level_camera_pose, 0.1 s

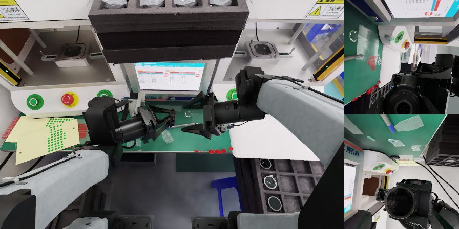R 42 403 225, -87 48 11, -7 9 -99, 69. L -6 412 233, 87 21 44, 20 -98 7, 45. Camera 548, 0 86 51, 100 0 0
R511601306413548511493509401069 L498603308587521544520402507045

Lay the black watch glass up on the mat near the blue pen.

R508601307413548511493509401068 L498603308587521544520402507039
